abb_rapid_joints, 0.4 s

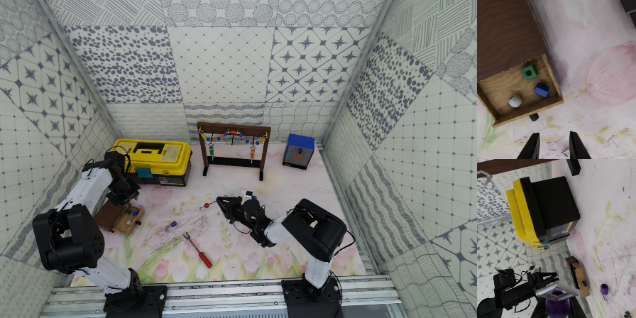R joints 43 104 30 62 -5 101, 312 17 119, 64 74 -20, -29 -1 -96, 16. L joints 11 96 76 -63 -3 -38, 323 377 122, 9 5 -99, 75 -66 3, 26. Camera -97 -28 876, 64 -4 -77, -4 -100 2
T_ROB_R: MoveAbsJ [43.1,103.6,30.2,61.9,-4.7,100.6], vmax, fine, tool0;
T_ROB_R: g_MoveTo 16.3;
T_ROB_L: MoveAbsJ [11.4,95.9,76.1,-63.1,-3.1,-37.7], vmax, fine, tool0;
T_ROB_L: g_MoveTo 26.4;

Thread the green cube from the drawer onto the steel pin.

T_ROB_R: g_MoveTo 0.9;
T_ROB_L: MoveAbsJ [16.5,100.8,73.2,-57.5,-4.4,-48.2], vmax, fine, tool0;
T_ROB_L: g_MoveTo 25.9;
